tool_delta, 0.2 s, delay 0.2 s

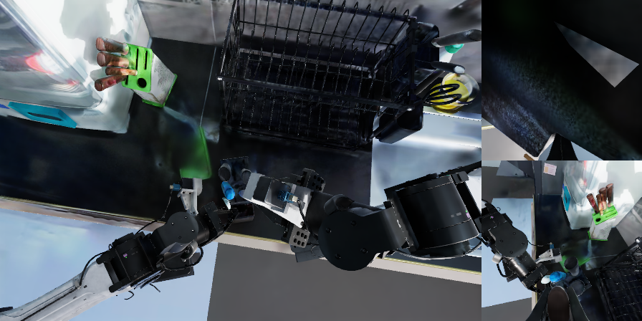R 27 472 83, -79 50 34, 33 -11 94, 18. L -11 710 82, 75 51 41, 45 -86 24, 0. Camera 837, 1 96 28, 100 -1 0

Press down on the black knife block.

R486498515503503500482 L499482501508500500500
